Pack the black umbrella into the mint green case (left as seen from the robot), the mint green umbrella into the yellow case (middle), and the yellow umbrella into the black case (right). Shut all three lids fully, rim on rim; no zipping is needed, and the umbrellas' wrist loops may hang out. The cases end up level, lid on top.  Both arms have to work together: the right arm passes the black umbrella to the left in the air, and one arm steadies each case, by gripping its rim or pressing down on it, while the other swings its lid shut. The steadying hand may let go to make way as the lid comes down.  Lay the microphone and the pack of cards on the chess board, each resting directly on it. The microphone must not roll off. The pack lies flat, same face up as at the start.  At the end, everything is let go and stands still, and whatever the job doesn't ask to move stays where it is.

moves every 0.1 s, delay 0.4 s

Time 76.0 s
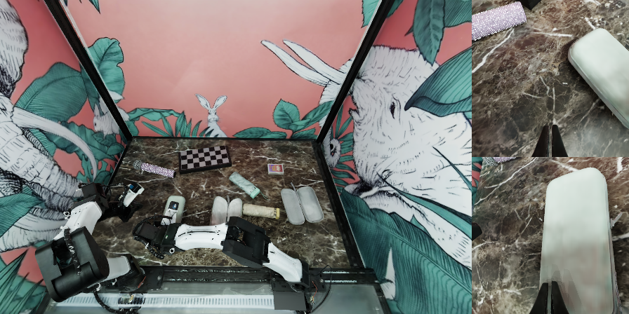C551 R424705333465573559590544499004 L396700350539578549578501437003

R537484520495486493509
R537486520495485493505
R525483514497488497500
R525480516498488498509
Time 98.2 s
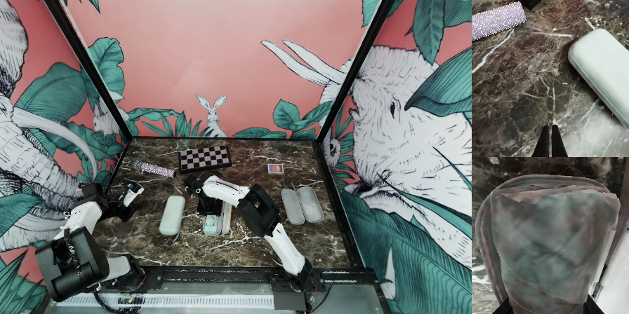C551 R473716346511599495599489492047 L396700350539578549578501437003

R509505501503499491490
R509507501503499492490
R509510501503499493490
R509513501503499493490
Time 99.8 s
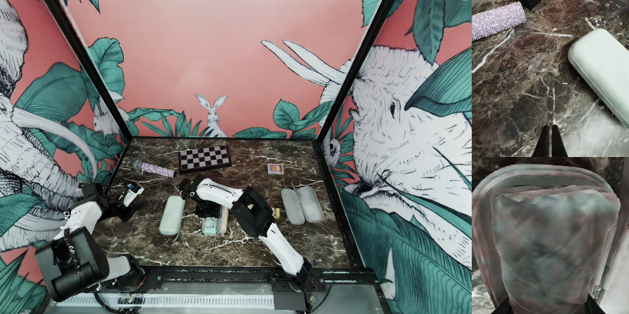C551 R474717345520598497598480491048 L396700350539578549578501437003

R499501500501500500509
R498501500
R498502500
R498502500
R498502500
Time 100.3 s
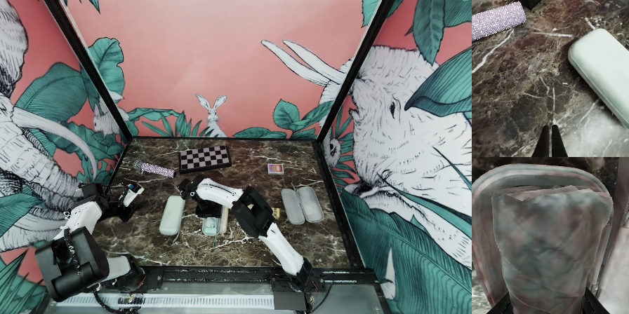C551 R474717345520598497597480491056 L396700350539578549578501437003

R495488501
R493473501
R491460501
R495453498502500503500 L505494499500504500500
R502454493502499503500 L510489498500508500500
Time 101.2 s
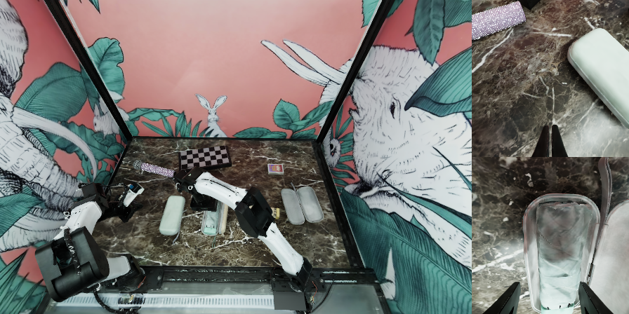C551 R469706348514599500599487490058 L396700350540578549577500437003

R512448498505499509500 L545495491500517499505
R521454502504499507482 L546495491501517500508
R529464505503499504482 L545498489500516499508
R536474508501499502491 L545502488498515499500
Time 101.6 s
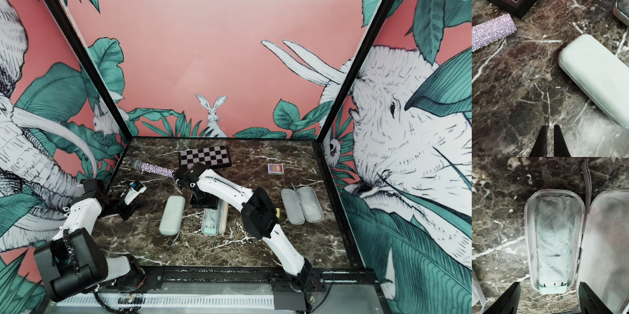C551 R470697347509600502599491490058 L401697350544578544570501429009

R528483505 L529504490497509499500
R530488506500498500476 L528503492498508500508
R535491508499498499476 L531503492499509501508
R542493510499497499488 L540504491499512501500
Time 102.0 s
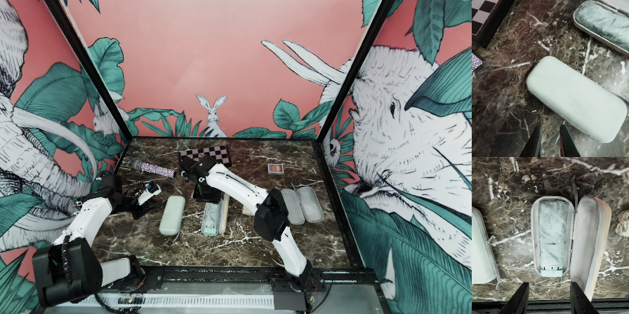C551 R474685349501600506599500490040 L416695348552578535553503415018

R532491510 L528504493499508501500
R528496508501497501489 L526504496499507502508
R524502507501496501489 L529505496499508502508
R526508506500496501500 L538505495499512502500
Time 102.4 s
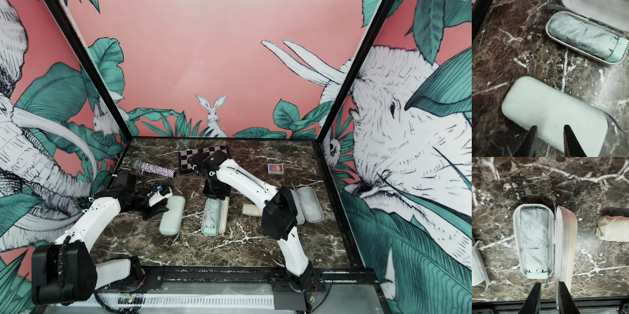C551 R483685352502600503599499489017 L428694346558577526539501408026

R520503506501497501500 L526503499500508502500
R512510505502498502500 L526500503501507502508
R504517502502497503500 L531498504502509501508
R502527499501497503500 L540499502502512501500
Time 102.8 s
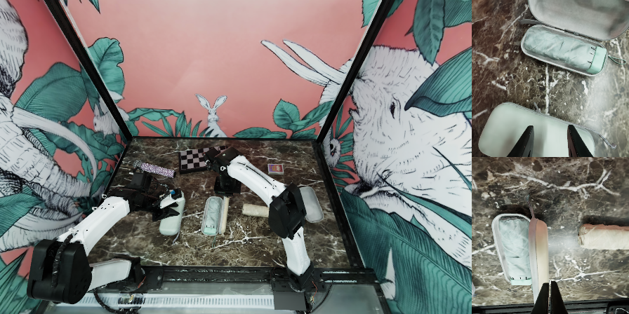C551 R492687355503600501599497489002 L440695342561578516526500403034

R501528501502498503500 L540504501502513501506
R499523503503498503500 L533507503502512501506
R498518505504499503500 L526508504503510501500
R499512505504499503500 L520506505503508501500
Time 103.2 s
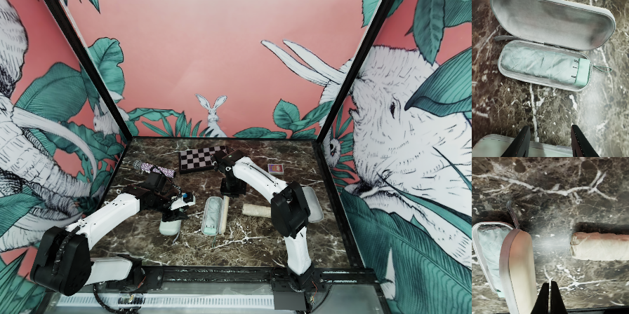C551 R497695357503600498599497489002 L451696340562578506512498401041

R500507503503499502500 L513507505504506500500
R502502502 L507509507504504500500
R502498501 L503510507504502500500
R504498499 L502511505503502500500
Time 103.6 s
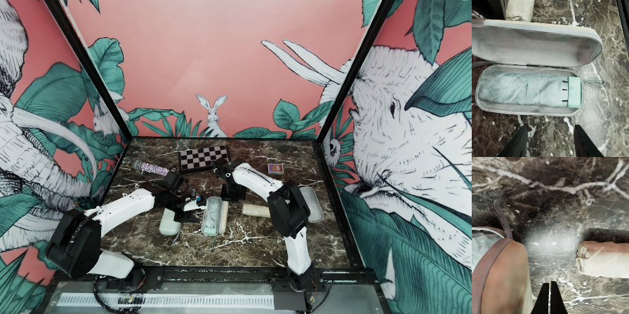C551 R496704356501600498600499490002 L461699338562578496498496400047

R504498498 L500512503503502501500
R505498498 L499514500
R505498498 L498515499
R505498498 L498514499
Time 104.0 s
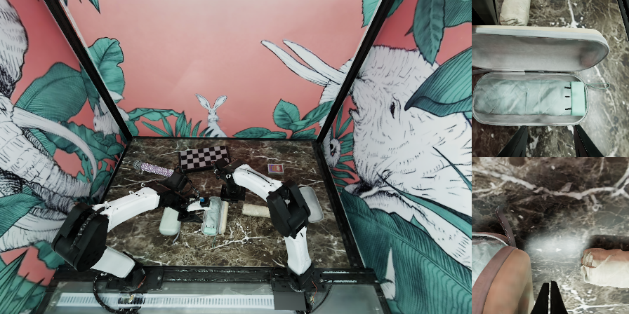C551 R495705357499600500600501490002 L464701340562578495494498400047

R505498498 L498511499
R505498498 L498509499
R505497498 L498507499
R503496498 L498507498
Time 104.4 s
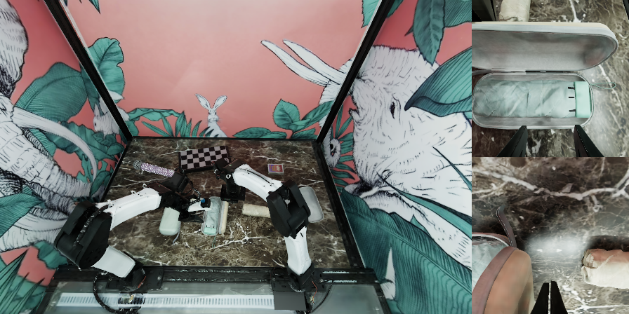C551 R495705357499600500600501490002 L464704340562578495493500400047

R502495499 L498507498
R502495500 L498507498
R502495500 L498507498
R501495500 L498508498
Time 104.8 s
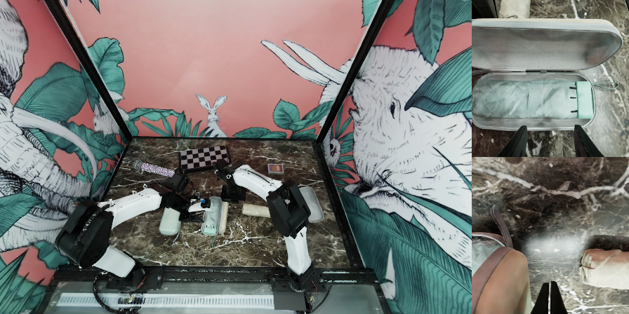C551 R496706357500600500600500491002 L464704340562578496493500400047

R501495500 L497508498
R501495500 L497507498
R501494500 L498505498
R501494500 L498505499
R501495500 L498505498
R501495500 L498505499
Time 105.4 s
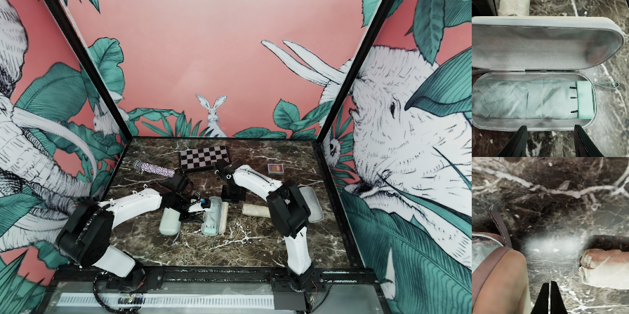C551 R496706357500600499600500491002 L464705340562578495493500400047

R501495500 L498505498
R501495500 L498505498
R501495500 L498505498
R501495500 L498505499
R501496500 L498504499
R501497500 L498504499
L498503499
L499503499
L499503499
L499503499
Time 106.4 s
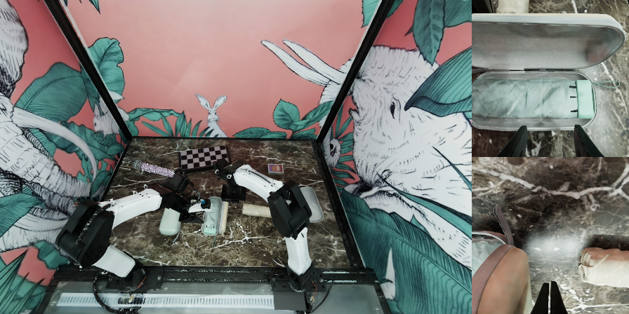C551 R496705357499600501600501491002 L464705340562578496493500400047

L499503499
L499503499
L499503499
L499503499
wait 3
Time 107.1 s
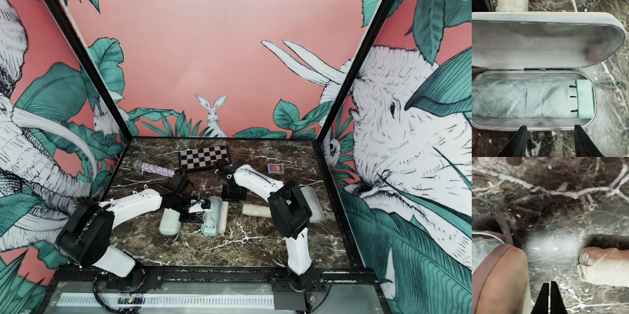C551 R496705357500600501600500491002 L464706340561579496492500400047

hold
L499503500500501500500
L499506500
L499507500500502500500
L499507500
L499507501
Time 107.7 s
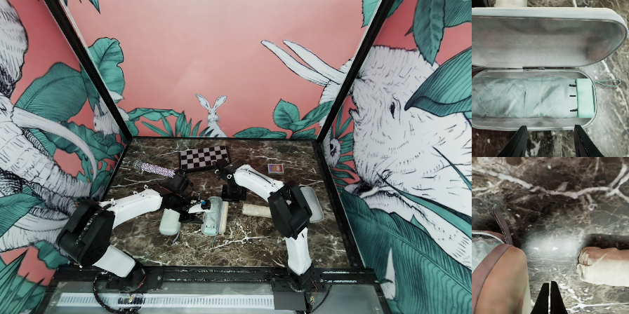C551 R497705357500600501600500491002 L464706340561579496492500400047

L499506501
L499507502500501499500
L500506502
L500506502
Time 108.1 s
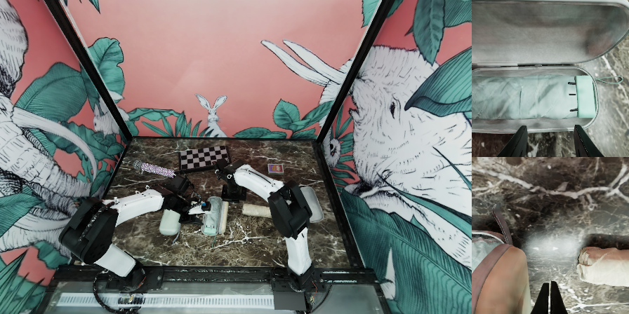C551 R497705357500600501600500491002 L464709339560579494490500400047

L501506501
L501506502
L501506502
L500500500500500500500
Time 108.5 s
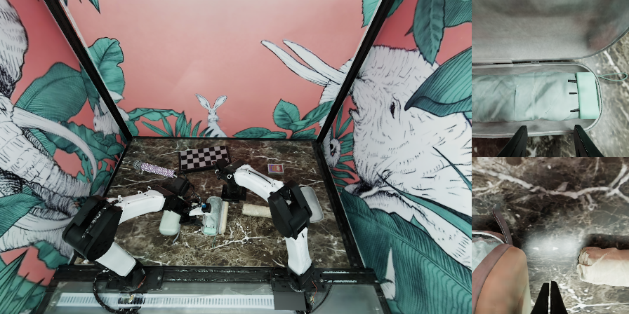C551 R497705357500600501600500491002 L463712339560580493489500401047

L500500500
hold
L498500501
R495500500 L495506502
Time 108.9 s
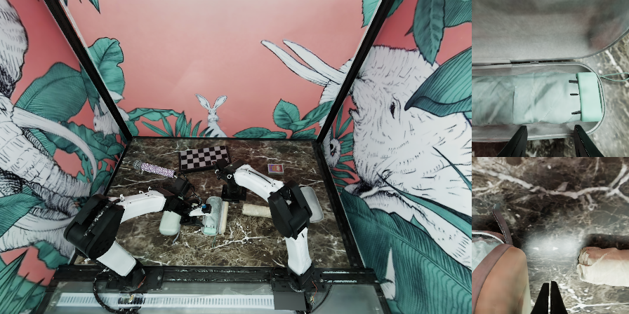C551 R497705357500600501600500491002 L464713339561579493488500401047

R491500499500501500500 L492511502
R487500500 L492511502
R483501499499502499500 L493511500
R481501498 L493511500
R481501497498502498500 L493511500
R480501497498502498500 L493511500500499503500
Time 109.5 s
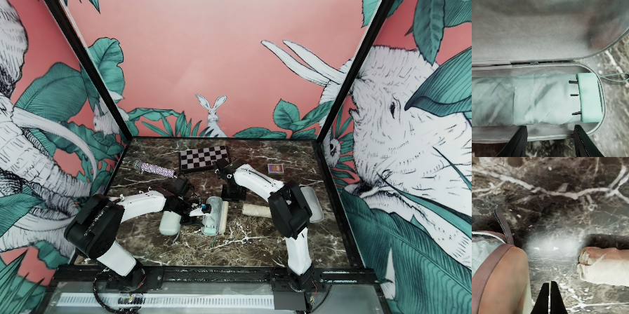C551 R496704357499600501600501491002 L464713339562578493488501401047

R479502498498502498500 L493511500500499503500
R477504499498501498500 L493511500500499503500
R477506499497501498500 L493511500500499504500
R477509498497501498500 L490503501500499504500
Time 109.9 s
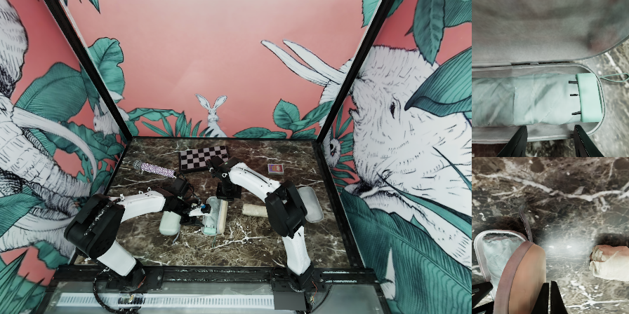C551 R491702358499600502600502490002 L464713339563578493488501401047

R477511498498502498500 L486495501500499504500
R482512497498501498500 L474487502500499504500
R485513496498501498500 L463480504500499504500
R489513497498501498500 L457472506500499503500
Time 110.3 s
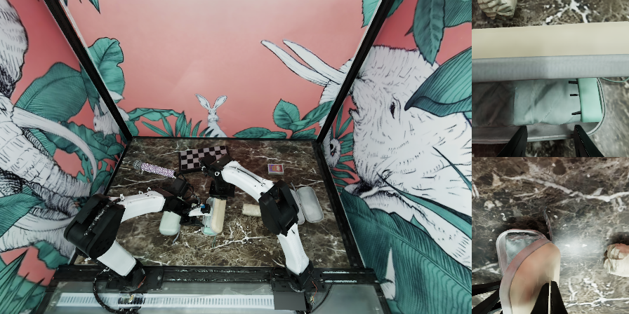C551 R484700359499600502599502490002 L464713339563577493488501401047

R489513498498501498500 L459467506
R489514498 L461467503
R489514498 L464471499
R491514497 L471475495499503499500
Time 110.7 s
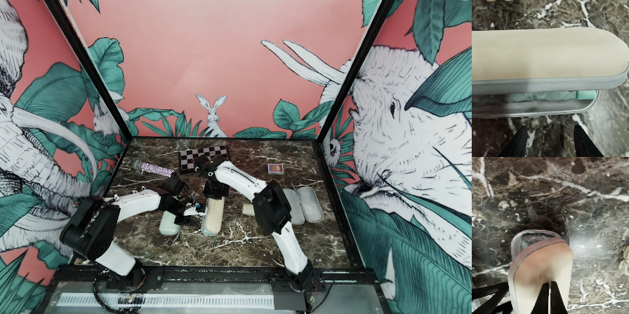C551 R478701359499600502599501490002 L456711340561579493489499401047

R488517497 L484480494499503498500
R485519498 L494484494500503497500
R486519498 L500486496500502497500
R489520498 L501486499501500497500
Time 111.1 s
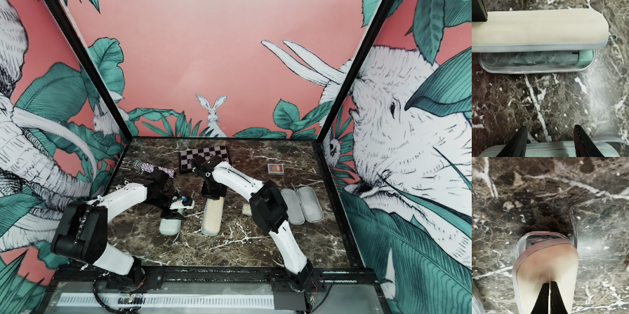C551 R476702360499600502599501489002 L444705343559581495491501400047

R492519498 L501486501501499497500
R492519499 L501486502501499497500
R493518499 L501486502501499497500
R494519498 L501486502501499497500
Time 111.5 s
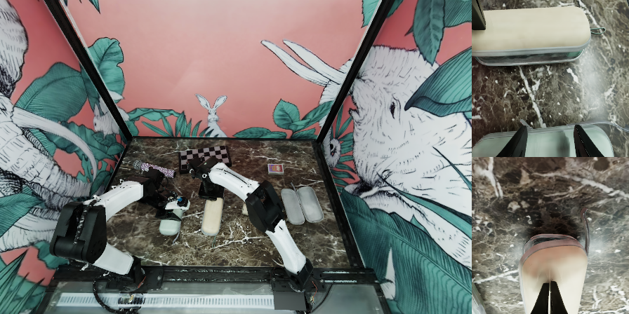C551 R473704360499600502599501490002 L441704342558581492488500401047

R495521498 L501486502501499497500
R496523497 L501486502501499497500
R497525496498501498500 L501488502501499497500
R498523495498501498500 L501490501501499497500
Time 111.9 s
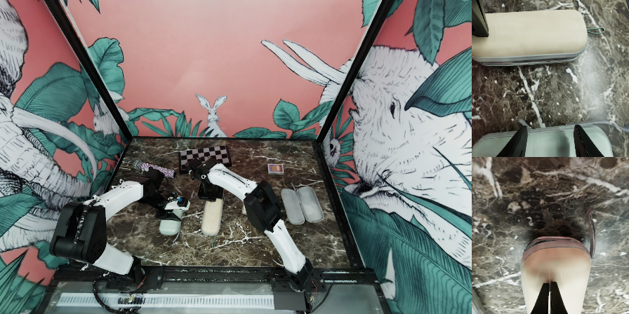C551 R472706360499600501599501489002 L441704342558581492487499401047

R498520495498500498500 L501490501501499497500
R499518495498500497500 L501490501501499497500
R499518494497500497500 L501490501501499497500
R499518494497500497500 L501491501500499497500
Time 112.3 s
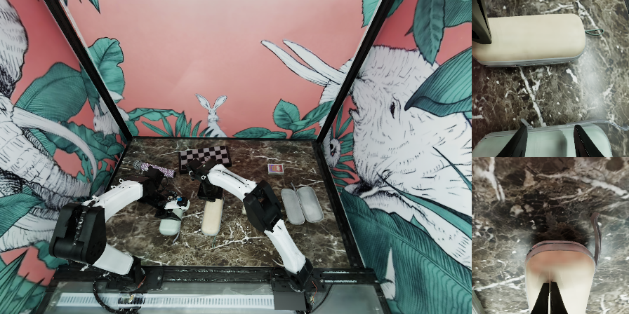C551 R471708360498600502599502489002 L441703342558581492487500401047

R499518494498500497500 L501491501500499497500
R499518494498500497500 L501492501500499497500
R499518495498500497500 L502493501
R499518494497500497500 L502493501
